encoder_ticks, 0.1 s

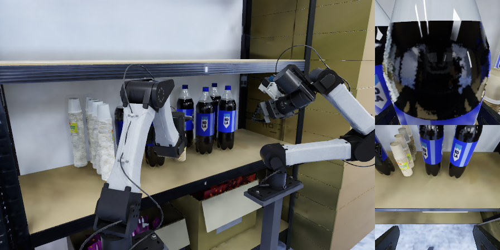R joints 52 8 52 -91 42 35, 107 -318 228, 84 -2 -54, -1 -100 2, 92. L joints -52 122 57 65 -49 2, 410 -47 155, 100 -6 1, -6 -100 -2, 92. Camera -472 413 437, 79 -55 -26, -57 -82 0
2645,2142,2639,1015,2531,2444,92,1460,3433,2697,2793,1494,2066,92

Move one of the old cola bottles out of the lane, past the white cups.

2645,2142,2639,1015,2531,2444,92,1472,3438,2707,2782,1520,2062,92
